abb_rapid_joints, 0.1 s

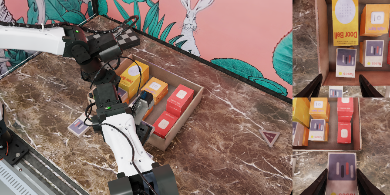R joints 55 82 59 -45 27 46, 246 -89 126, 56 1 -83, 5 -100 2, 57. L joints -34 99 78 -52 -12 -34, 335 120 115, 34 1 -94, 3 -100 0, 74. Camera -98 -377 813, 52 39 -76, 60 -80 0
T_ROB_R: MoveAbsJ [55.4,81.8,58.9,-44.6,27.2,46.0], vmax, fine, tool0;
T_ROB_R: g_MoveTo 56.7;
T_ROB_L: MoveAbsJ [-33.7,99.3,77.8,-52.1,-11.7,-33.6], vmax, fine, tool0;
T_ROB_L: g_MoveTo 74.5;

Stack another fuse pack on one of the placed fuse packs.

T_ROB_R: MoveAbsJ [65.1,74.5,49.1,-47.5,31.9,59.1], vmax, fine, tool0;
T_ROB_R: g_MoveTo 49.8;
T_ROB_L: MoveAbsJ [-33.7,103.3,81.9,-54.5,-9.7,-31.6], vmax, fine, tool0;
T_ROB_L: g_MoveTo 74.8;
